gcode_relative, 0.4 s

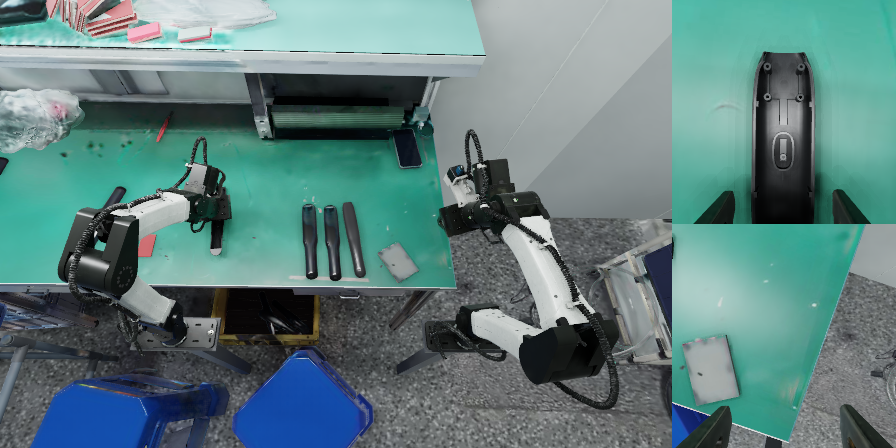R 248 -317 177, 40 13 -91, 33 -94 1, 64. L 343 308 29, 44 4 -90, 12 -99 1, 58. Camera -168 -17 951, 45 -2 -89, 0 -100 2

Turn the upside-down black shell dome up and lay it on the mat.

T1 G91 G1 X0.0 Y0.0 Z0.0 A0.0 B0.0 C0.0 S63.9
T2 G91 G1 X-0.1 Y-0.3 Z-1.4 A0.0 B0.0 C0.0 S58.1
